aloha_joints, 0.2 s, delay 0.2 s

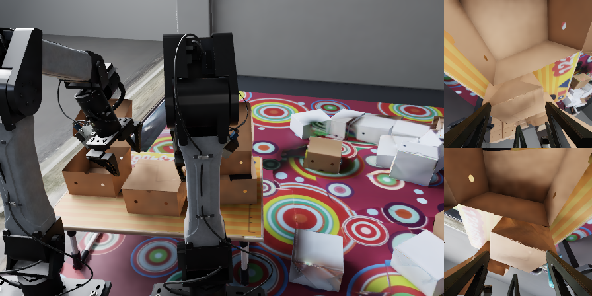R joints 9 90 65 -55 -12 84, 302 -62 105, 15 24 -96, -95 -25 -21, 87. L joints -4 95 70 -57 16 -72, 318 77 102, 11 -29 -95, 91 -36 22, 87. Camera -430 -195 579, 86 5 -50, 6 -100 0
[-0.071, 1.656, 1.223, -1.001, 0.281, -1.253, 0.94, 0.155, 1.567, 1.141, -0.956, -0.213, 1.475, 0.95]

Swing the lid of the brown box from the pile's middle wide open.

[-0.072, 1.656, 1.216, -0.997, 0.288, -1.261, 0.95, 0.158, 1.571, 1.141, -0.951, -0.206, 1.480, 0.95]
